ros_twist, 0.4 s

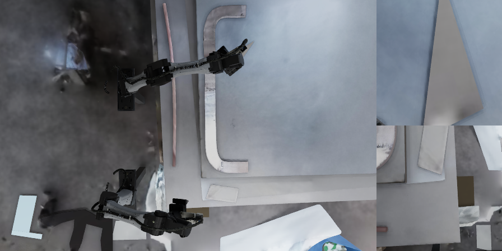R 279 -298 309, 48 0 -88, -2 -100 -1, 93. L 508 382 104, 38 30 -87, 61 -79 -1, 87. Camera 240 68 2000, 3 0 -100, 100 -2 3

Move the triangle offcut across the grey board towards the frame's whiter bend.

right_twist: {linear: {x: 0.000, y: 0.000, z: 0.000}, angular: {x: 0.00, y: 0.00, z: 0.00}}
right_gripper: {position: 0.093}
left_twist: {linear: {x: 0.054, y: 0.015, z: -0.043}, angular: {x: 0.00, y: -0.01, z: 0.05}}
left_gripper: {position: 0.086}
